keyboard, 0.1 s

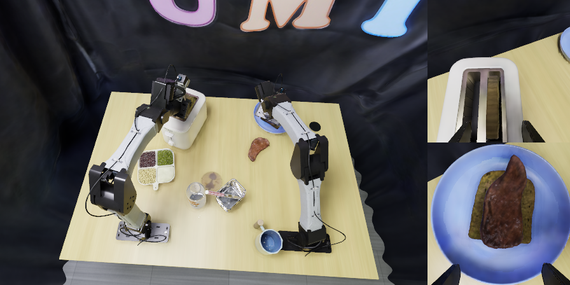R 273 904 604, 29 87 39, 85 -5 -52, 78. L -106 753 565, 32 65 69, 91 1 -42, 50. Camera 1002, 1 89 46, 100 -1 0

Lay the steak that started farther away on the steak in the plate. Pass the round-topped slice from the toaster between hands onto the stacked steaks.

R> a14 f2 s25
